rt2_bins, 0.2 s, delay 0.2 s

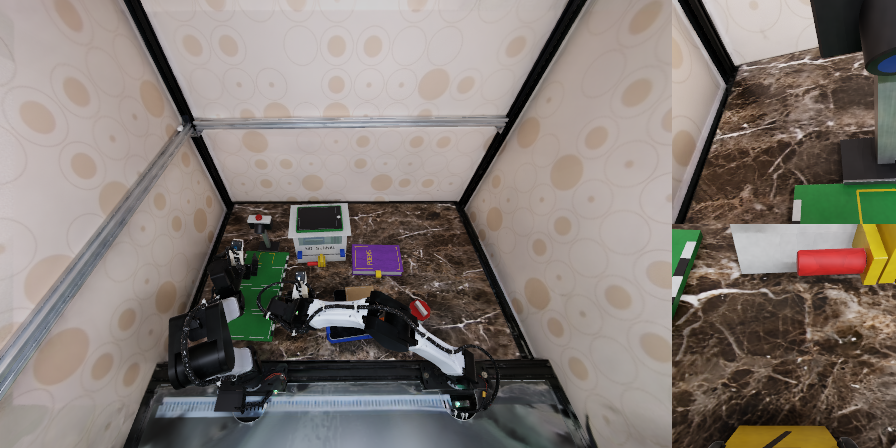R 268 174 37, 82 2 -57, 1 -100 -2, 48. L 364 402 128, 94 13 -31, 5 -96 -26, 95. Camera -130 60 887, 64 -1 -76, -1 -100 0

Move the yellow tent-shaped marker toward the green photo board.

0 128 128 128 128 128 128 141 128 128 128 128 128 128 0
